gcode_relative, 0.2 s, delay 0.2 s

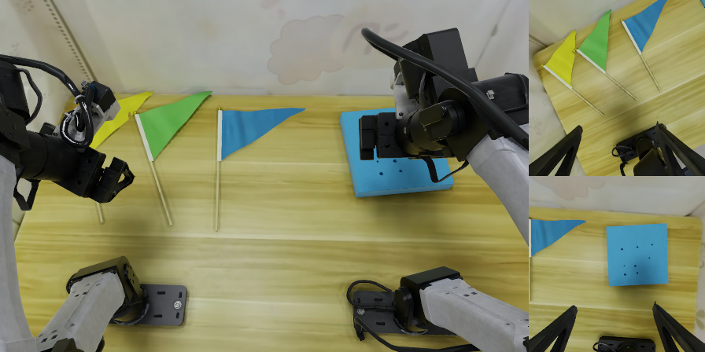R 242 -195 191, 41 2 -91, 7 -100 1, 91. L 182 265 200, 37 -18 -91, -43 -90 0, 91. Camera -78 -5 715, 44 3 -90, 3 -100 -1

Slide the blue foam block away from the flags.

M2
